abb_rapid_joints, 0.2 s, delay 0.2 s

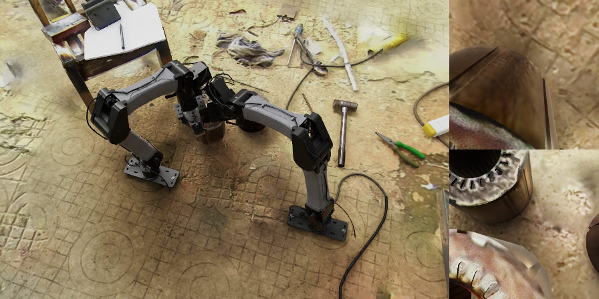R joints 66 110 95 -41 16 31, 238 126 164, 45 38 -81, 53 -84 -10, 40. L joints -27 72 63 -75 10 115, 178 193 149, 0 -17 -98, -62 78 -13, 38. Camera -460 -131 1135, 49 16 -86, 32 -95 0
T_ROB_R: MoveAbsJ [66.3,110.2,95.5,-41.2,16.0,30.9], vmax, fine, tool0;
T_ROB_R: g_MoveTo 40.2;
T_ROB_L: MoveAbsJ [-27.3,72.5,62.8,-75.4,9.7,114.6], vmax, fine, tool0;
T_ROB_L: g_MoveTo 38.2;

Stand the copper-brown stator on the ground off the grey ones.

T_ROB_R: MoveAbsJ [66.7,107.7,87.3,-28.0,24.5,34.9], vmax, fine, tool0;
T_ROB_R: g_MoveTo 0.0;
T_ROB_L: MoveAbsJ [-30.1,69.8,54.1,-68.5,9.7,112.9], vmax, fine, tool0;
T_ROB_L: g_MoveTo 0.0;
